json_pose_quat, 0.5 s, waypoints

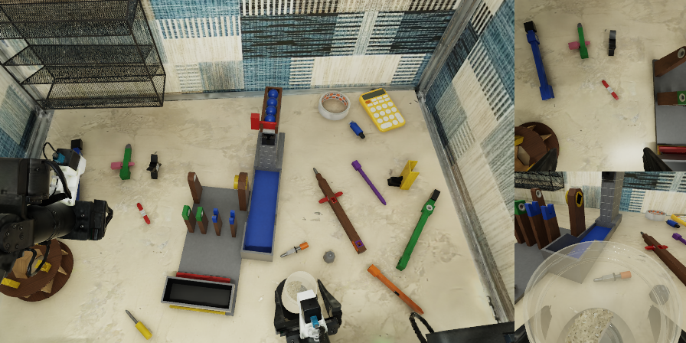R 153 -132 68, 96 17 -21, 18 -98 4, 90. L 295 271 205, 48 -7 -87, -15 -99 0, 78. Camera 19 -46 827, 49 -2 -87, -5 -100 -1
{"right": {"position": [0.153, -0.132, 0.068], "rotation": [0.042, -0.774, -0.084, -0.627], "gripper": 0.090}, "left": {"position": [0.295, 0.271, 0.205], "rotation": [0.020, 0.965, -0.070, 0.252], "gripper": 0.078}}

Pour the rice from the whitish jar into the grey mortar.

{"right": {"position": [0.154, -0.131, 0.069], "rotation": [0.054, -0.773, -0.070, -0.628], "gripper": 0.048}}
